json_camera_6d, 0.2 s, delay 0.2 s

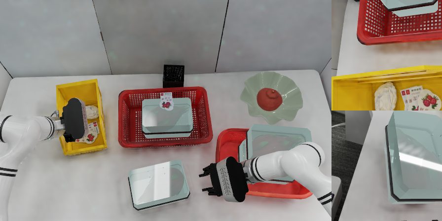R 115 206 888, -53 33 78, -19 -94 27, 33. L -274 48 953, 11 3 99, 14 99 -4, 20. Camera 967, -1 -50 -87
{"right": {"position": [0.115, 0.206, 0.888], "rotation": [-0.829, 0.002, -0.559, -0.185, -0.944, 0.273], "gripper": 0.033}, "left": {"position": [-0.274, 0.048, 0.953], "rotation": [0.983, -0.145, -0.109, 0.141, 0.989, -0.044], "gripper": 0.020}}

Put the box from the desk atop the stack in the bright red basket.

{"right": {"position": [0.115, 0.206, 0.888], "rotation": [-0.830, 0.001, -0.558, -0.186, -0.944, 0.274], "gripper": 0.033}, "left": {"position": [-0.229, 0.122, 0.892], "rotation": [0.839, -0.268, -0.474, 0.223, 0.963, -0.150], "gripper": 0.033}}
